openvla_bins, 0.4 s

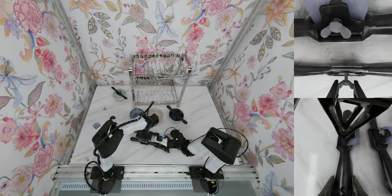R 67 325 860, -84 21 50, 16 -78 60, 26. L -20 300 852, -3 73 68, 97 18 -15, 24. Camera 887, 1 -62 -78

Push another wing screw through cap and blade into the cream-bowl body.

127 127 126 129 126 128 0 128 129 128 128 128 128 30
